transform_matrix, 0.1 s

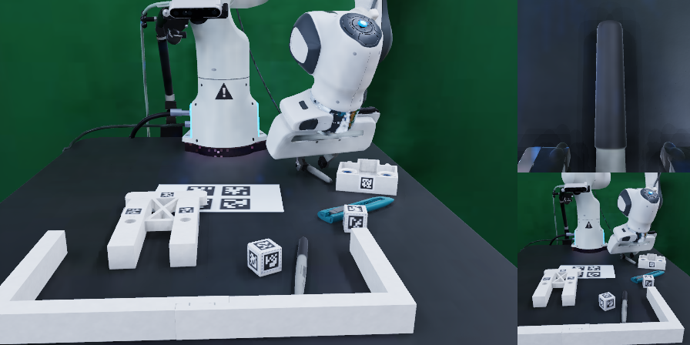R 184 162 20, -46 -13 -88, -27 96 0, 33. Camera 1059 -27 279, -95 9 -30, 10 100 1
matrix: -0.844 -0.272 -0.462 0.184 -0.237 0.962 -0.133 0.162 0.480 -0.003 -0.877 0.020; gripper: 0.033

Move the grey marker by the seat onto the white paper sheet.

matrix: -0.850 -0.272 -0.452 0.182 -0.239 0.962 -0.130 0.160 0.470 -0.002 -0.883 0.019; gripper: 0.034
